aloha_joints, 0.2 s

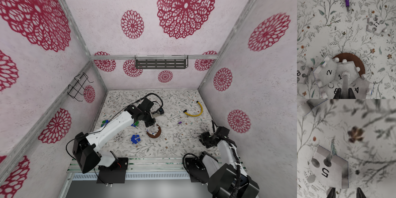R joints -38 53 22 -44 -21 38, 167 -357 34, 42 13 -90, -86 -27 -44, 27. L joints -43 87 76 -50 17 26, 238 18 196, 16 -52 -84, -96 -29 0, 10. Camera -56 59 799, 64 0 -77, 0 -100 0
[-0.748, 1.515, 1.327, -0.879, 0.288, 0.451, 0.10, -0.664, 0.928, 0.386, -0.761, -0.368, 0.672, 0.28]

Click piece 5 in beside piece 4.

[-0.692, 1.599, 1.425, -1.004, 0.422, 0.759, 0.00, -0.664, 0.928, 0.386, -0.762, -0.368, 0.672, 0.27]
